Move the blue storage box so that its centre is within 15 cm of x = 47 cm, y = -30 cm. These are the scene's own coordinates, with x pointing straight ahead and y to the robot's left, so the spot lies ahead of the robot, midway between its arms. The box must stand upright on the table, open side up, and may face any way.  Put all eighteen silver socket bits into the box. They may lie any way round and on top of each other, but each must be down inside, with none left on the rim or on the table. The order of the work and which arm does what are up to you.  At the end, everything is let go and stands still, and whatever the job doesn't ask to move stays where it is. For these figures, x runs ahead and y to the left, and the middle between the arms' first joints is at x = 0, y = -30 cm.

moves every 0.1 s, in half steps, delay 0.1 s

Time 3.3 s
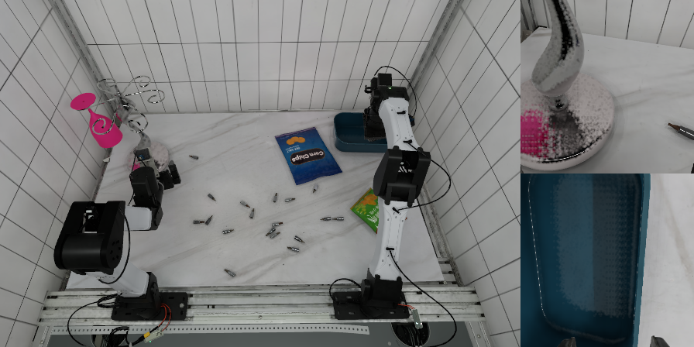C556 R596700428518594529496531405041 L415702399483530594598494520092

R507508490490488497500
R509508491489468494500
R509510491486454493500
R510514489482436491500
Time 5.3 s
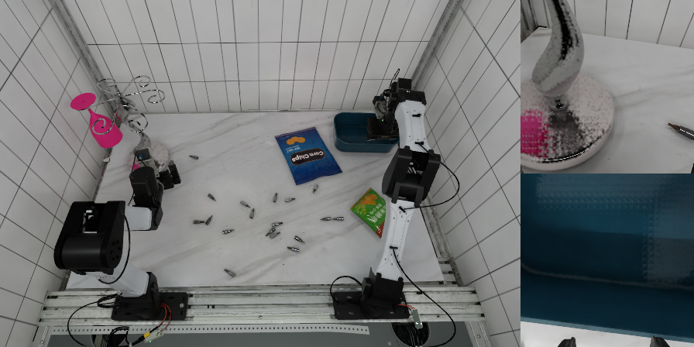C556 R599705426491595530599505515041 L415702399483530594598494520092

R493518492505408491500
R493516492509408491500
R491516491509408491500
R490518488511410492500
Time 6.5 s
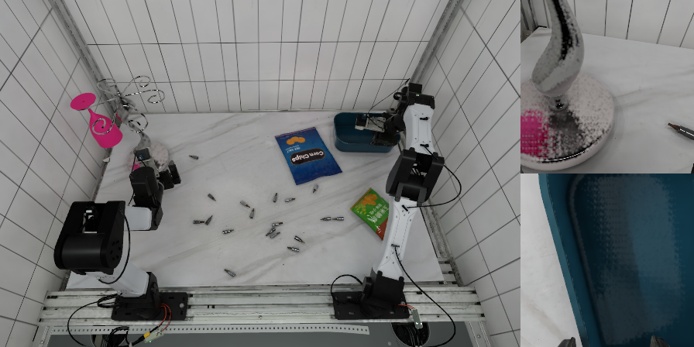C556 R600709426473592530518474595041 L415702399483530594598494520092

R482566495503468504500
R483558493497482505480
R486536497499490506480
R488516498499494506468
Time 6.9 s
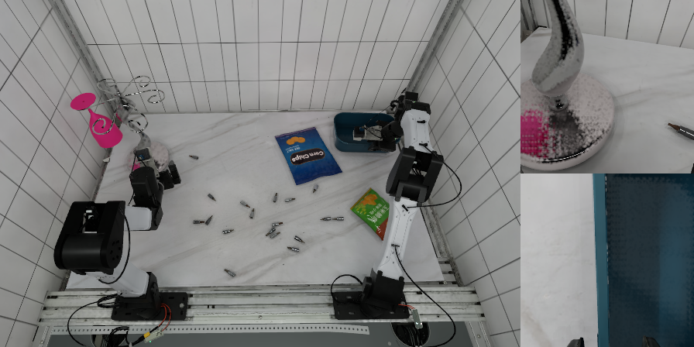C556 R600716427471591529506472596021 L415702399483530594598494520092

R486514493496496507479
R487512491495496509493
R487510491495496509500
R485510490494496508500
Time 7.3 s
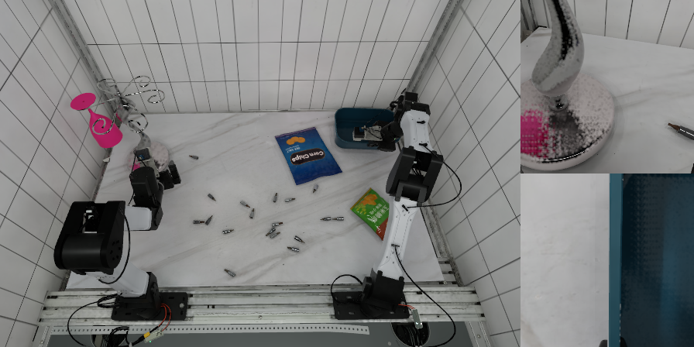C556 R600716427471591530506471595003 L415702399483530594598494520092

R487510491494496508500
R487508491495496509498
R486508493495496509498
R486508493495498509498
R487508491495498509498
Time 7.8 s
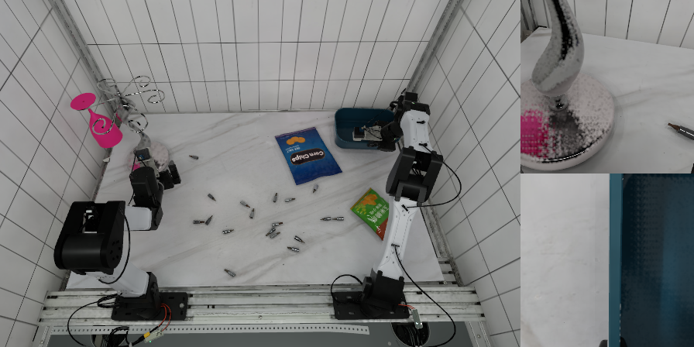C556 R600716427471591529506471596003 L415702399483530594598494520092

R486508493495498509498
R487508491495496509498
R485508490495496509498
R485508490495496509498
R487508491495498509498
R486488488494498508498
R485466485494498508498
R471428469495496509498
R456400450496494507498
R425384424494490508498
R402358412497488505498
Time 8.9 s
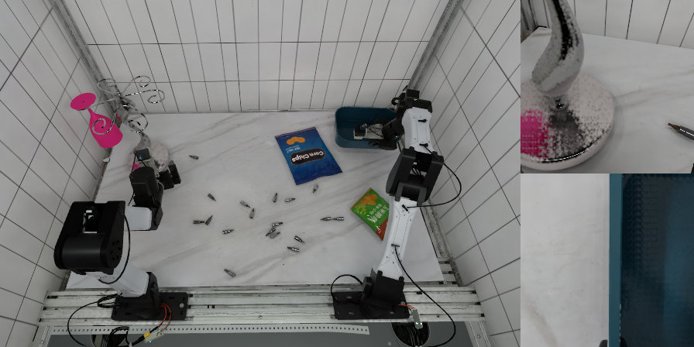C556 R598711423470592525505475597003 L415702399483530594598494520092

R373354411500484504498
R360372413501484503498
R355408415495488504498
R354434416492490503498
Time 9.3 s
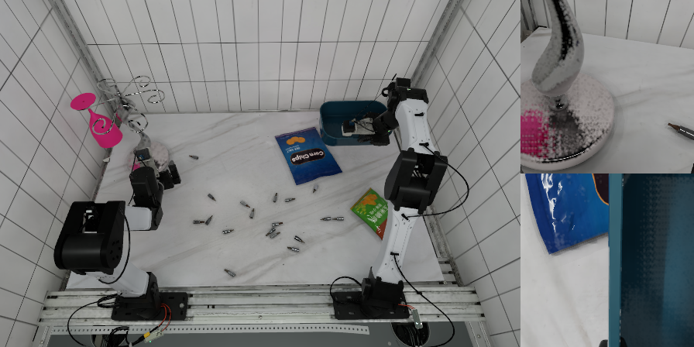C556 R577691411467591524495473596003 L415702399483530594598494520092

R354452425492492503498
R352456433492494503498
R350462441495494502498
R351468449496496503498
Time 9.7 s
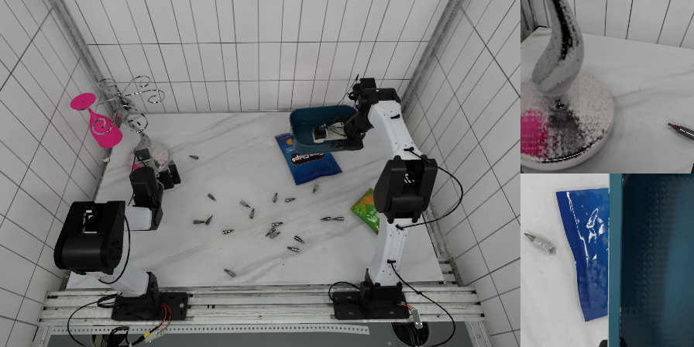C556 R552687401466593516487478597003 L415702399483530594598494520092

R352480456496496503498
R351488465498498504498
R351500478498498504498
R353514488498498504498
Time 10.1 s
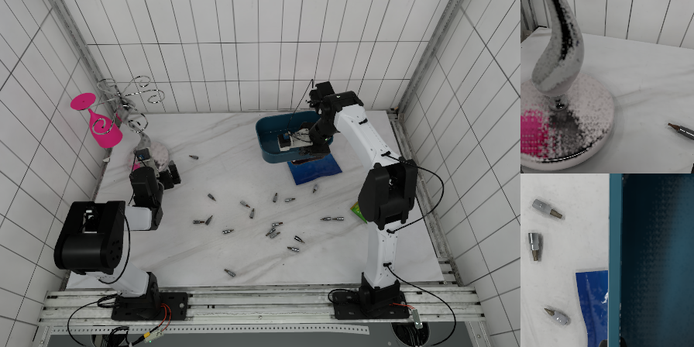C556 R526687394465593512479480596003 L415702399483530594598494520092

R355538505498496504498
R360562512496496503498
R381582516496498503498
R395592519498498504498
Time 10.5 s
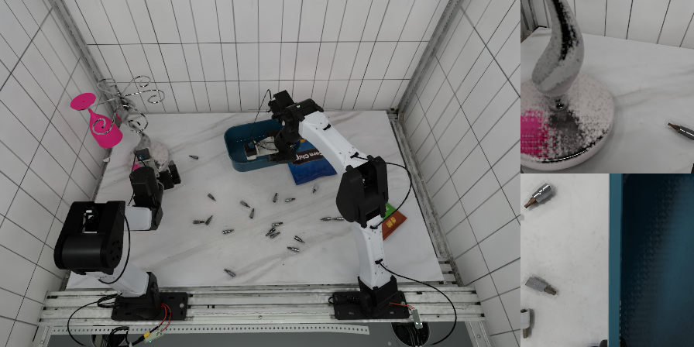C556 R503697394465593507473483595003 L415702399483530594598494520092

R432584518
R456572520504502505498
R479552518504504505498
R488540514504504505498
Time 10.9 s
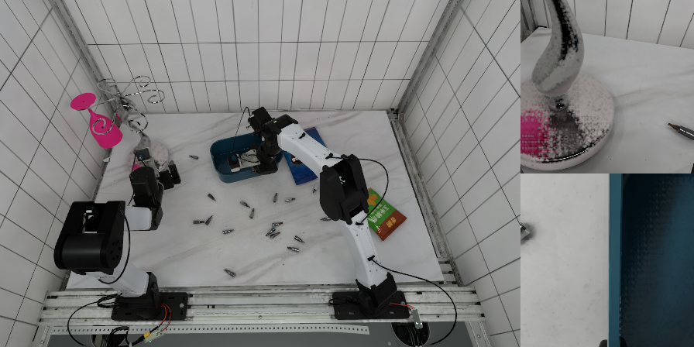C556 R495711394465594506473484595003 L415702399483530594598494520092

R488536510
R493538505
R493524505
R493514505
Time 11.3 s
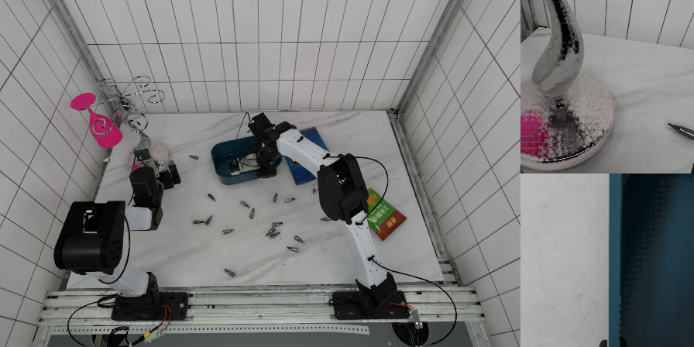C556 R495715395464593508474482595003 L415702399483530594598494520092

R495510502
R496510498
R497510496
R497510496
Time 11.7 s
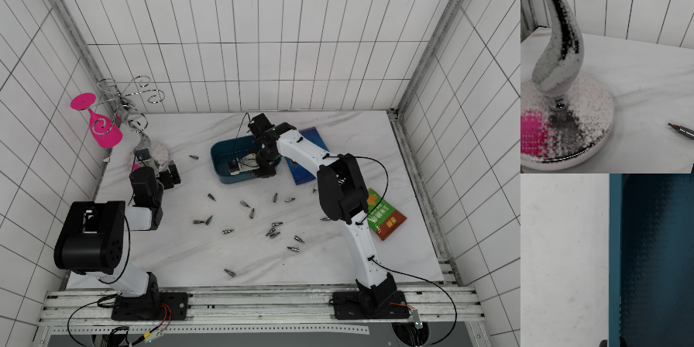C556 R494715396463593509474480594003 L415702399483530594598494520092

R497510496
R497510496
R497510496
R497510496
R497510496
R497510496
R497510496
R498506495496500500528 L511488497501500494460
R497504496496500500528 L523474494500502487460
R498500495496500500521 L536478487493494469462
R498494495 L544482485488488455483
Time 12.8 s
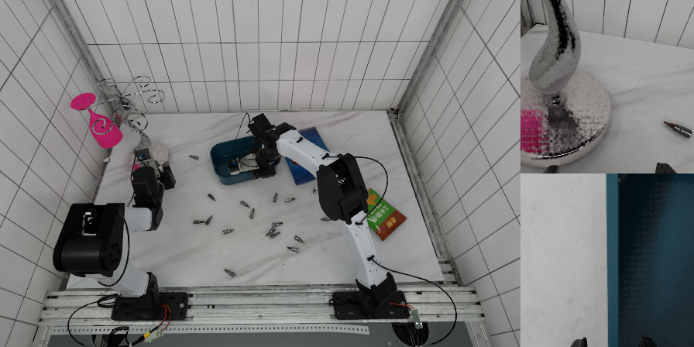C556 R494716396464593509474481595030 L418701398485531594597489519045

R501444498501500503500 L553526498475472444491
R505400503506500505500 L556568509463458437500
R516370495504500505500 L553582532453446439500
R529354484 L542582549447438443500
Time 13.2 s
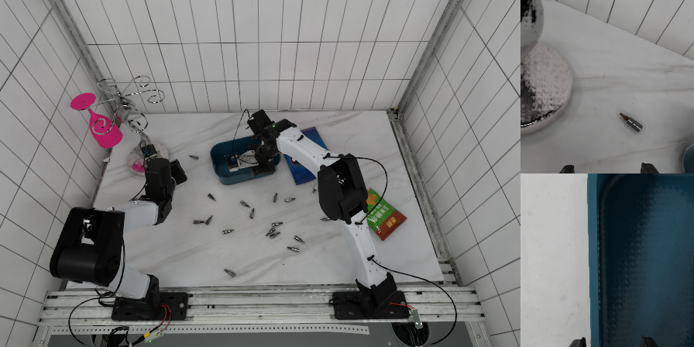C556 R493709398462592512474478594030 L431705401487547587588465532036

R554380427489506492500 L524562562445430451500
R575410375477510483500 L517554563441428458500
R588454336470516475500 L509560552434430467500
R588482334470522471500 L503566538423432475500
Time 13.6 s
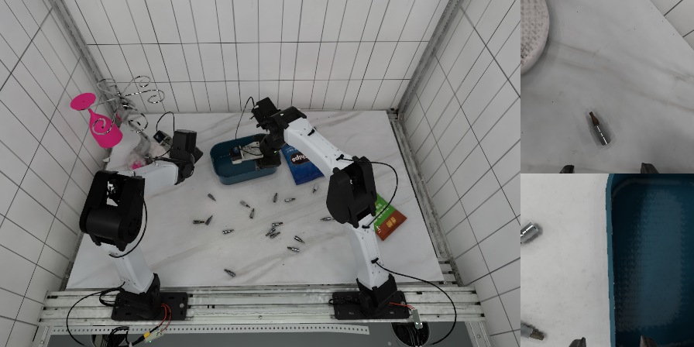C556 R501696387466594507478485596030 L438708419479568570563455563036

R578514342473524470500 L499568515418440484500
R576532355476526469500 L495566497414448491500
R568548380481526472500 L495558459424468498500
R555552405485526476500 L498550431431486502500
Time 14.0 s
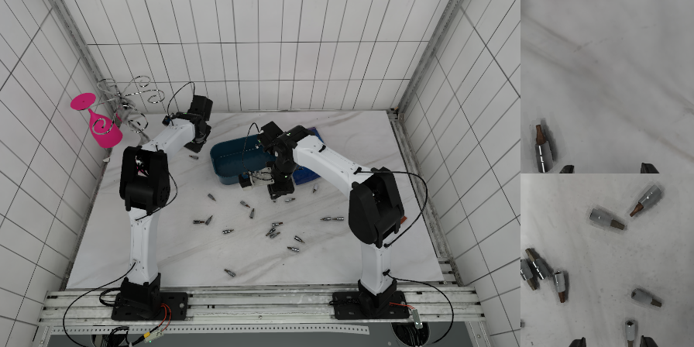C556 R512703362482598494486504599030 L443712434474586544541468585036

R535552446491522482500 L488540415444494507500
R518550478494518486500 L488526433461498506500
R509526496499512493500 L490522450472498506500
R507514499500506496500 L491520461479498505500
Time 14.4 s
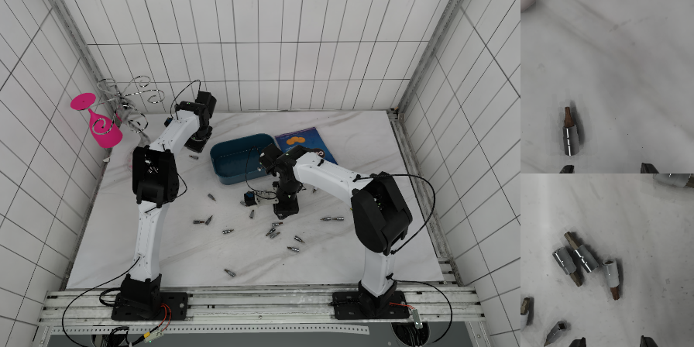C556 R515711356488599492496508600030 L442715427473592528540484590036

R509508491498502495500 L493516471485498503500
R510504489497500494500 L494516477486498504500
R510502489497500494500 L493516478486498504500
R511504488495500493500 L493516478486498504500
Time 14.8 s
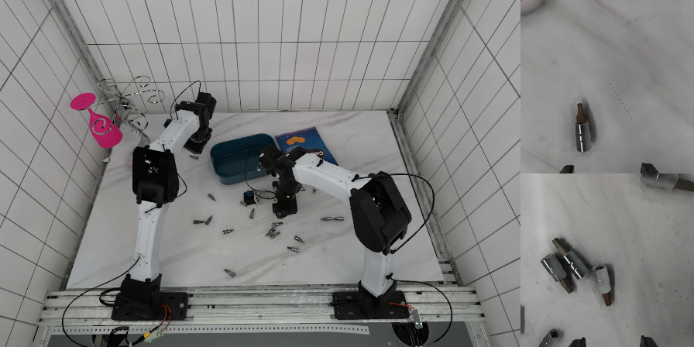C556 R515711357488599493497507600030 L442715426473592527540486591036

R511504488495500493500 L492516480489498503500
R511502488495500493500 L492516480489498503500
R511500488497500494500 L494516481489500503500
R511500488496500495500 L495516479489500503500
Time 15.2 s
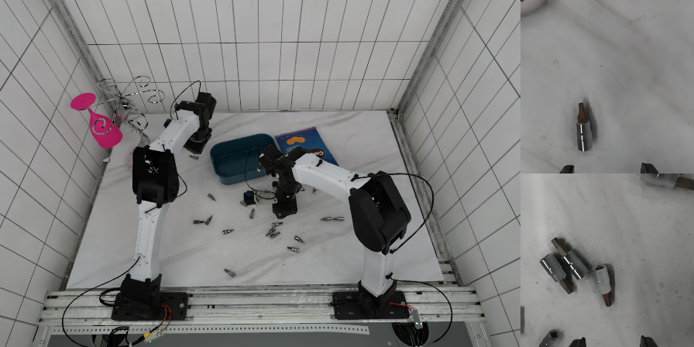C556 R515712357488599493497507600030 L442715426473592527540486591036

R511500488496500495500 L495518479489500503500
R511500488496500495500 L492516480489498503500
R511500488496500495500 L492516480489498503500
R511500488496500495500 L494514481489500503500
R511500488496500495500 L494514481489500503500
R511500488496500495500 L494514481489500503500
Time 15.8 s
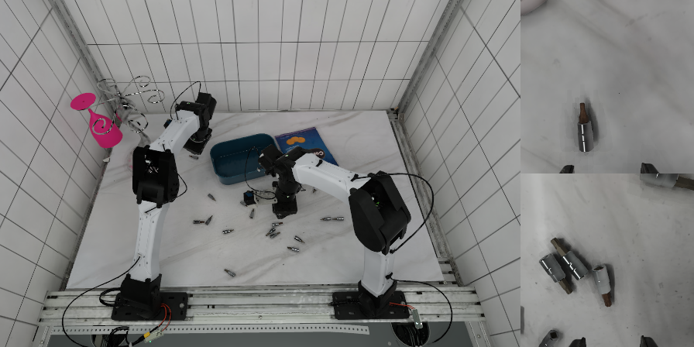C556 R515712357488599493497507600030 L442715426473592526540486591036

R510498489 L494514481489500503500
R506498492 L494514481489498503500
R504496497 L494514481489498503500
L495512484491500504500
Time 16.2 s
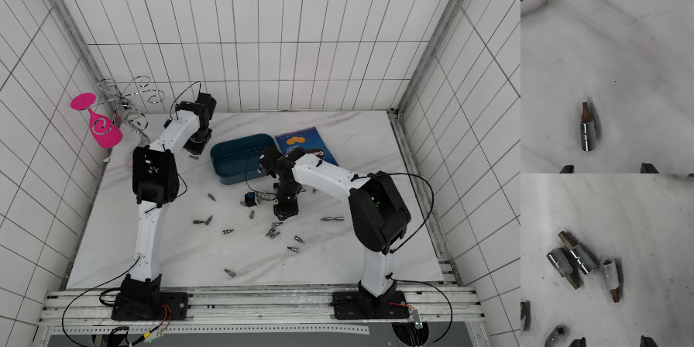C556 R516712355490599491497509600030 L442716425472593525540488591036

L497512489492500503500
L496510491494500503500
L496510491494500503500
L497508492
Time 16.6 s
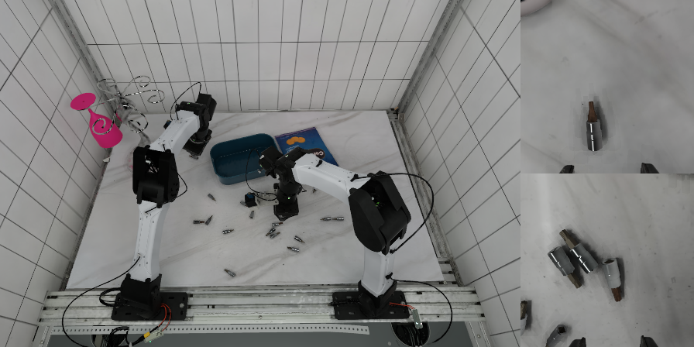C556 R516712355490599490497509600030 L442716424472593524540489591036

L497508494
L495508493
R499496502 L496506495
R497496501 L496502495
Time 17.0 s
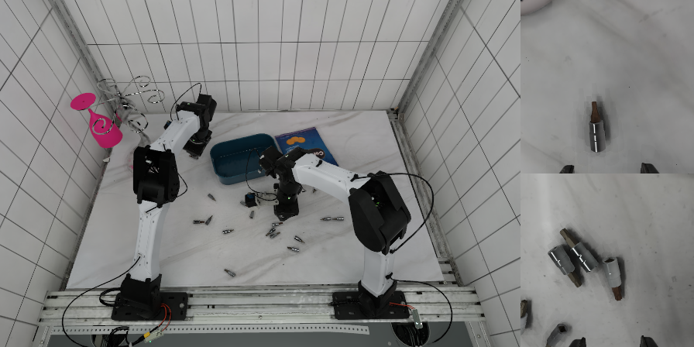C556 R516712355491599490497509600030 L442717424472593523540490591036

R497496501 L497502496
L496502498
L496502498
R497496501 L495502497
R497496501 L497502496
R497496501 L496502498
L496502498
L496502498
L497502496
R496512498504494502505 L493518496499494502500
R496528495504488505505 L491536495502490501500
R490548493507480508500 L490546497502488501500
R485560494510472512500 L489548499504488502500
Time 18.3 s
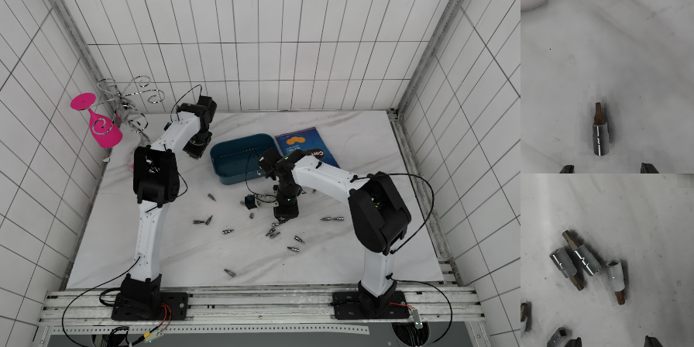C556 R516715353491599490494509599035 L441721422471594520538492592036

R479556500511472513500 L493532510508492502500
R474548507512476515500 L493530510508494502500
R476538512510482515500 L491524509505496503500
R481534510510488512500 L489518508505496503500
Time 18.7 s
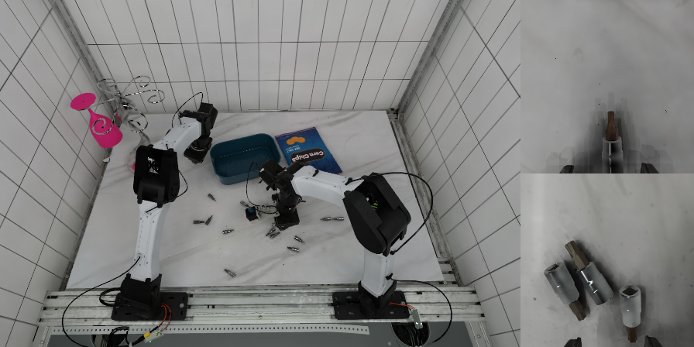C556 R515722353488599493484505599035 L441726422471593521536490593036

R485530508506492510500 L489514508505496503494
R487528502504494509500 L487516502503496504494
R490522502503496508496 L488514501501498503467
R491518500502496505500 L490512502501498503470
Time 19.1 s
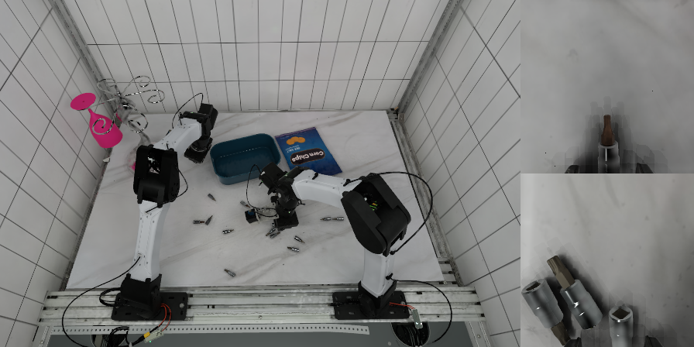C556 R515725353486599496482501598034 L441726423471593522535489593014

R490512502500496504467 L490510502502498501487
R490508502500496504469 L490508502501498503491
R493508501498496504487 L490510502501498503491
R493508501498496504491 L490510502501498503491
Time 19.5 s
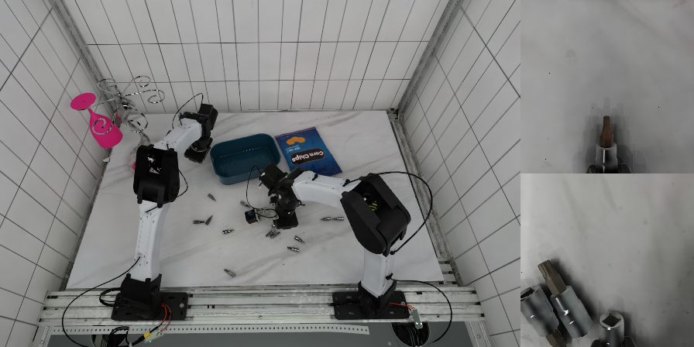C556 R514726354485599497482500598010 L441726423471593523535488593010

R493508501498496504491 L490510502
R493508501498496504491 L490510502
R493508501 L490508502
R493508501 L491510500
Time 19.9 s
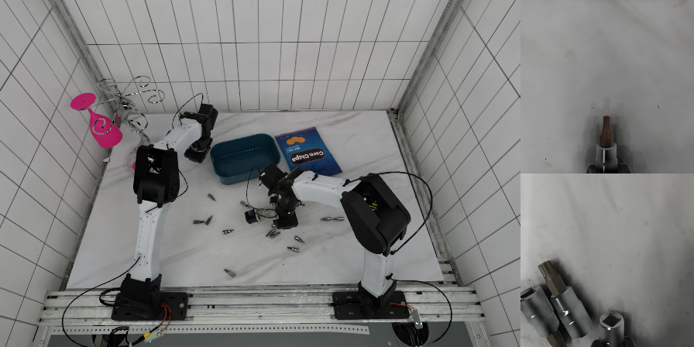C556 R514726354484599497481500598010 L441726423471593523535488593010

R496508500 L491510500
R497508501 L490510502
R500508500 L491510500
R500508500 L491510500
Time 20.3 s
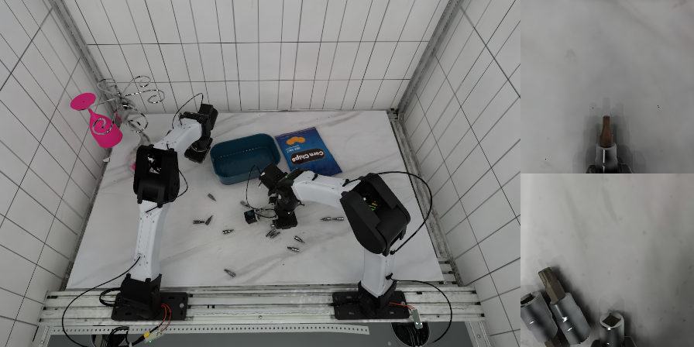C556 R513726354483599497480500598010 L441726423471593523535488593010

R501508498 L491510500
R500508500 L491510500
R501508498 L489510499
R501508498 L489510499
R501508498 L491510500
R501508498 L491510500
R501508498 L491510500
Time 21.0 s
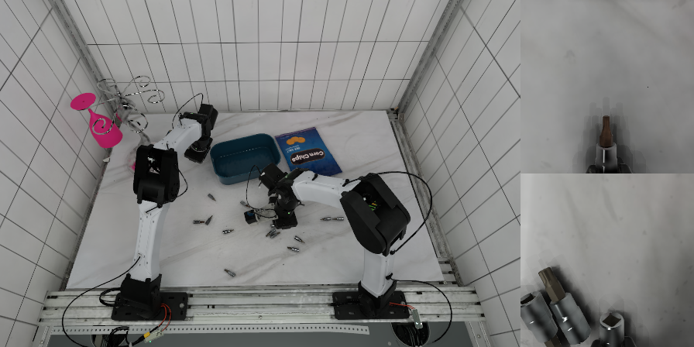C556 R513726354483599497480500598010 L441726423471593523535488593010

R501508498 L496484500502502501491
R501508498 L500458500502508501491
R501508498 L509434496497526501491
R501508498 L520408492495542502491
R501508498 L541380487493562501491
R504508497 L559360483492574498491
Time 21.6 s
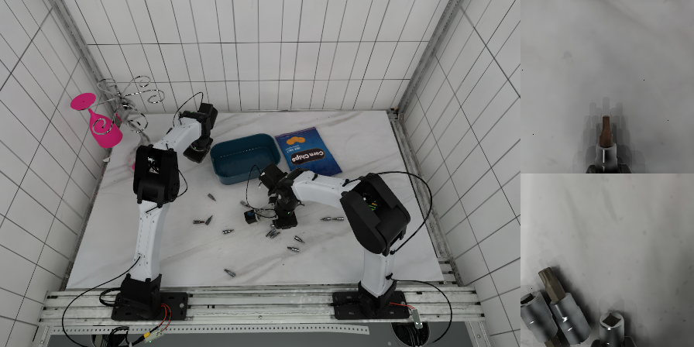C556 R513726354483599497480500598010 L442723423472594522548493588010

R504508497 L574362476490584497491
R502508496 L585376468488588498491
R502508496 L594398459487590500491
R502508496 L596410455488590501491
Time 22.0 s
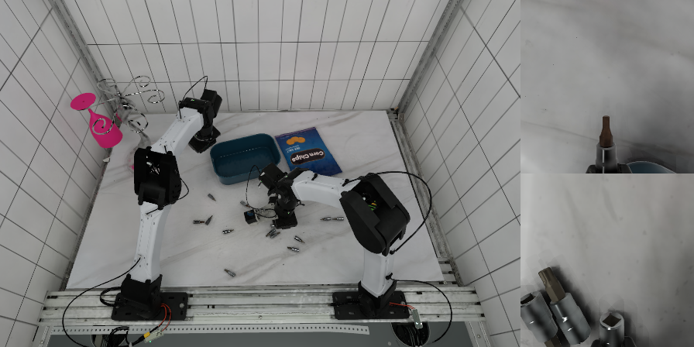C556 R513726354483599497480500598010 L453708421482595527577497563010

R502508496 L601430458491590500491
R502508496 L606444461493588501491
R502508496 L605470467498588499491
R502508496 L603494475501588498491
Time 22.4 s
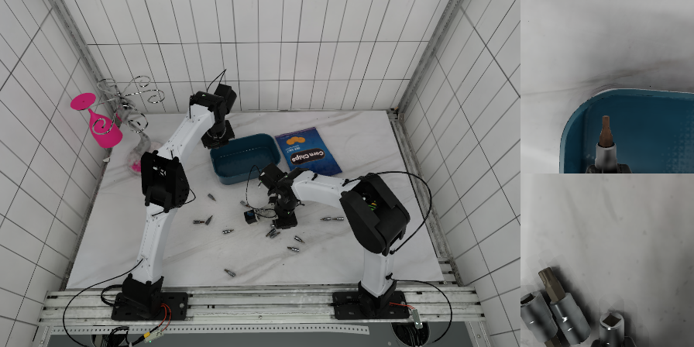C556 R513726354483599497480500598010 L468701416493596529597499526010

R502508496 L585536484503588499491
R504508497 L573544498509588496491
R504508497 L555548515514584494491
R502508496 L548538530521580491491
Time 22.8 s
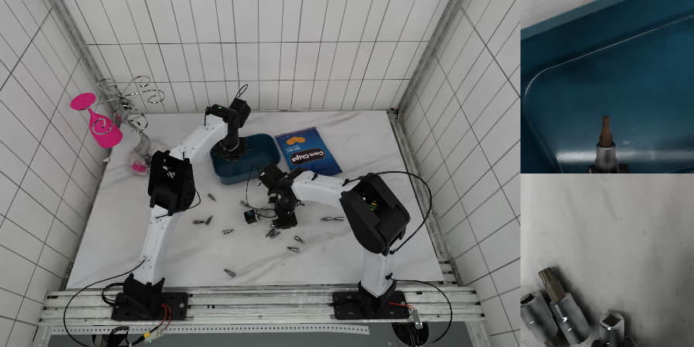C556 R513726354483599497480500598010 L476718410499598520599504486010

R502508496 L542520536524566488491
R502508496 L537516533522552489491
R502508496 L532490530520534488515
R502508496 L525480522515522488515
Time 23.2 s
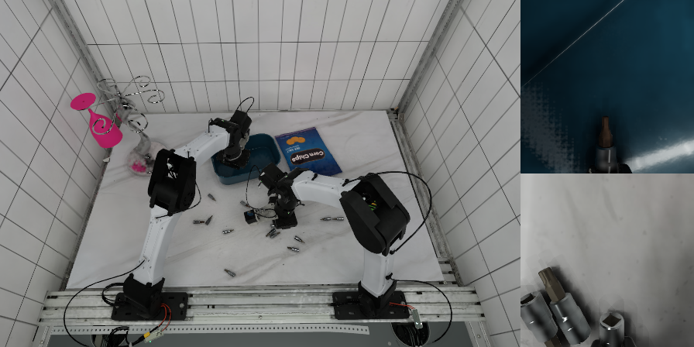C556 R513726354483599497480500598010 L479725413506596526592504461012

R501506498 L517440511512518490522
R502508496 L515398506511520492510
R502508496 L499362481507532499505
R502508496 L486328459505546503500
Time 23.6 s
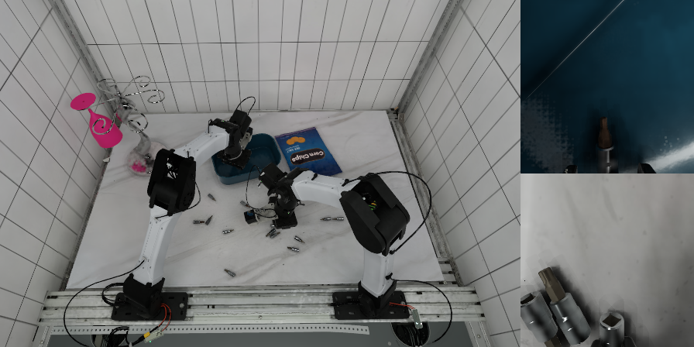C556 R513726354483599496480500598010 L479722414508596526588505453033

R503508499 L458342412494558511500
R504508497 L437368374487568516500
R502508496 L421408350481572519500
R502508496 L414442337478576520500
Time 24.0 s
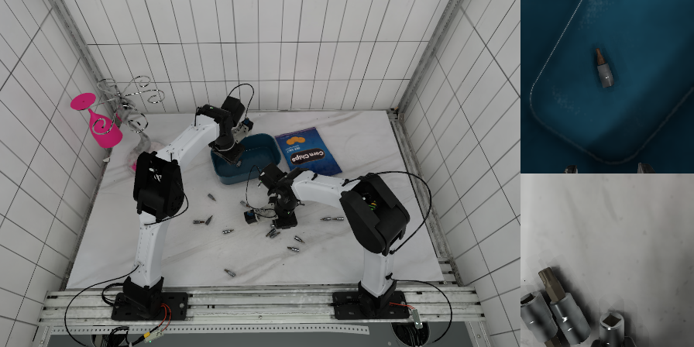C556 R513726354483599496480500598010 L471703400506598520571510431033

R501476503502508501491 L419466344479576514500
R499446506504514505491 L423478351483578511500
R498404517506532505491 L430496359486578506500
R499364529508548506491 L433512365485580503500
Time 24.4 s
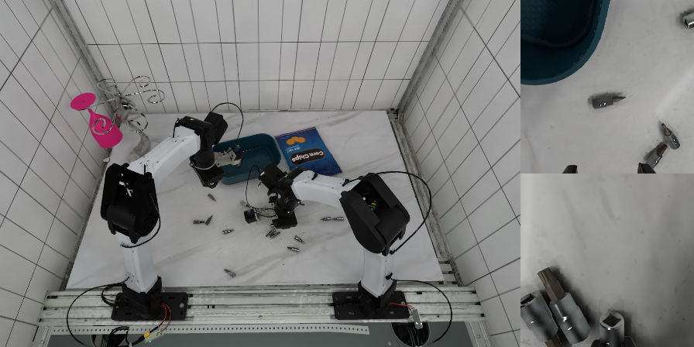C556 R513724354484599496484501599010 L456703375500600505542504409033

R493340557510564507491 L444534387487576500500
R494342576508576506491 L457552410488570496500
R492376602504584505491 L480556451492556494500
R490412614500586504491 L499552481495542493500
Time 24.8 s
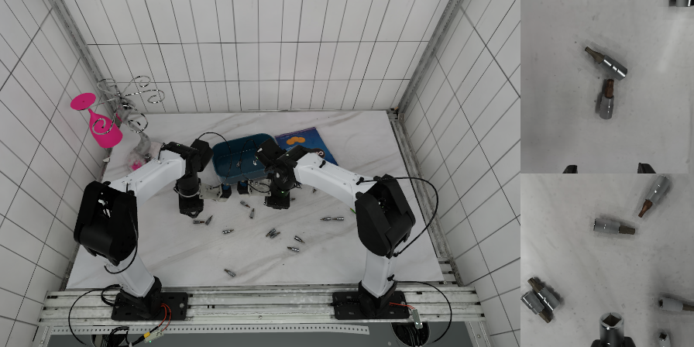C556 R506700367475596509515495599010 L446713356495600492511492401033

R481464626495586504491 L511524508503526490500
R474490631495586506491 L512510511503514490500
R467508636499584511491 L509500505502508492500
R462516641503584515491 L507496499499504493500
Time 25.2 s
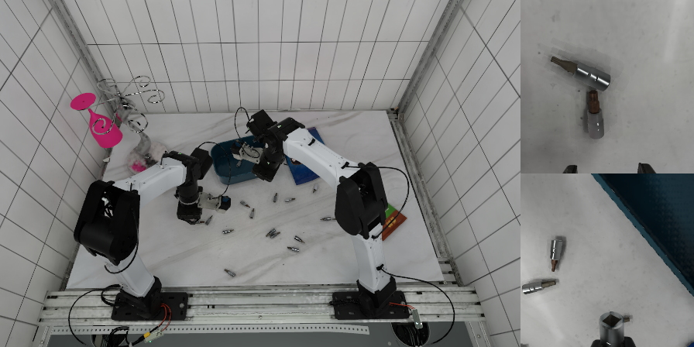C556 R498699388476596516551499586010 L446716358496600494501494400033

R463534634504584518491 L506496497498502495500
R464546633507584522491 L505496494498502495500
R468560617506582523491 L505496494498502495500
R469564606509578525491 L505496494498502495500
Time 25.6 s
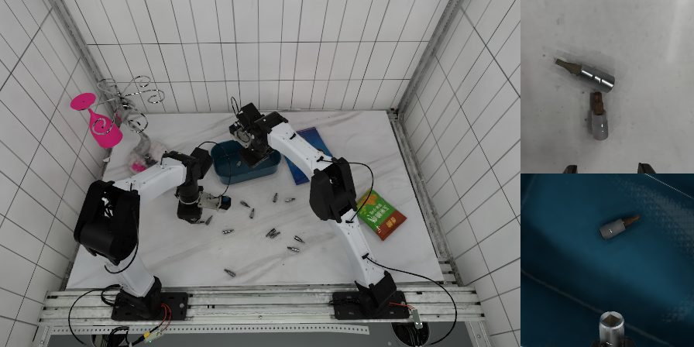C556 R489712407475594523579505561010 L446716358496600494500494400033

R479554579509562521491 L505494494498502495500
R486538561511548517491 L505494494
R494502546514532512515 L505494494
R498480538514520507515 L505494494
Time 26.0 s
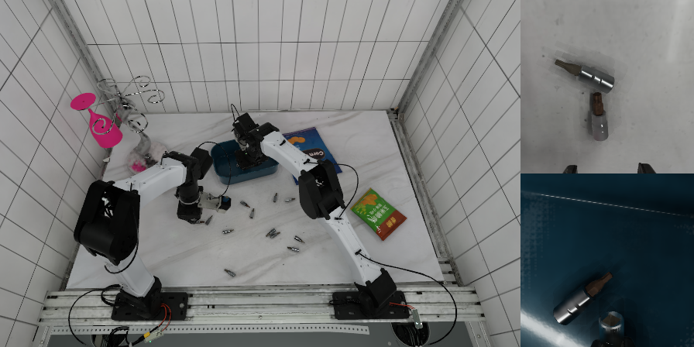C556 R486724413475593527590512541011 L446716358496600494500494400033

R503434529515516506522 L505494494
R506396519515516506510 L505494494
R523374487508526502505 L505494496
R539366455500536496500 L502496496
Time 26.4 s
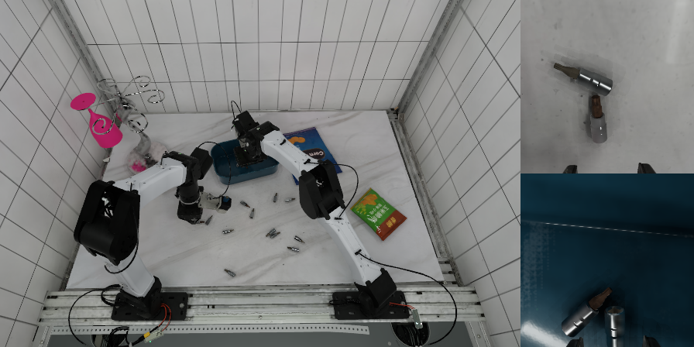C556 R485719414474592530592514536033 L447716358498600494499494400033

R563360415495546493500 L500496496
R573350391497550494500 L499496497
R582366374498554495500 L499494497
R583384376504558497500 L498494499
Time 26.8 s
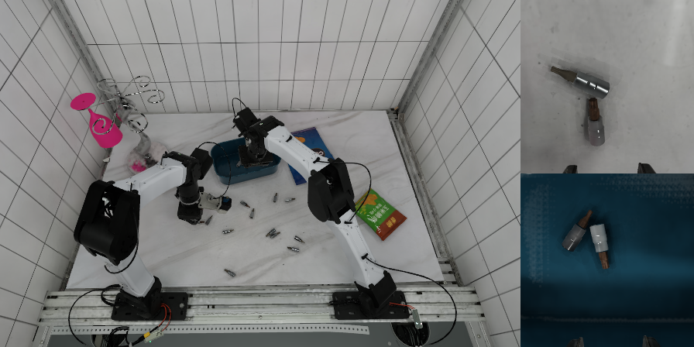C556 R494706398484596525598512517033 L447716357498600493499493400033

R587438381506560497500 L498494499
R590482385505562494500 L498494499
R575532417507560495500 L500494500
R556558455511556497500 L500494500
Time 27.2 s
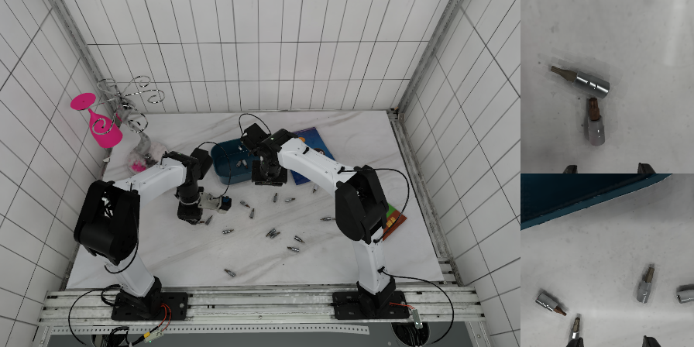C556 R507706375497598520599505491033 L447716357498600493499493400033

R530558500516546499500 L500494500
R516548526519536499500 L500494500
R501512537521524502500 L500494500
R504502531518516500500 L500494500
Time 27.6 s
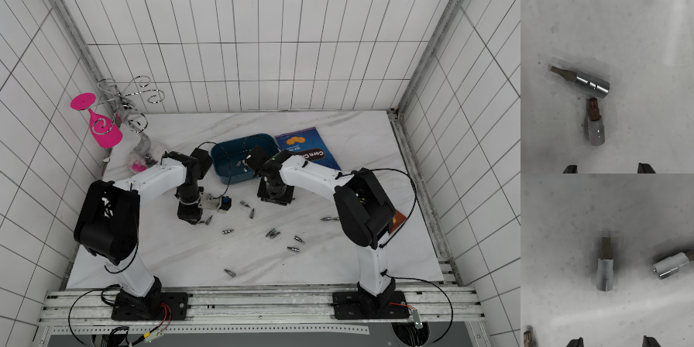C556 R510717373501598521596504474033 L447716357498600493499493400033

R509492521515510497500 L500494500
R511486517514506496500
R513486514512506495500
R514486512510506494500
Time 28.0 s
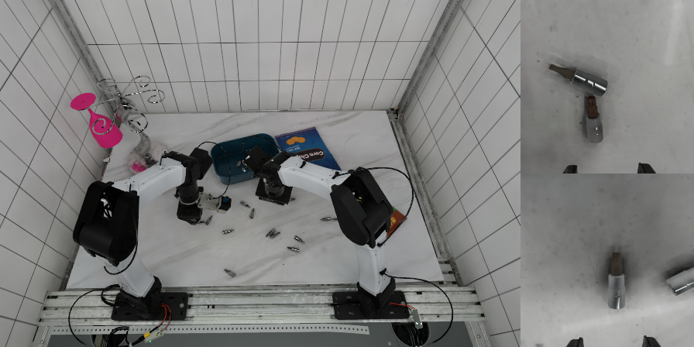C556 R509717374501597523596506472033 L447716357498600493499493400033

R514486512510506494500
R514486512510504494500
R514486512510504494500
R514486512510504494500
R514486512510504494500
R514486512510504494500
R515486510510504494500
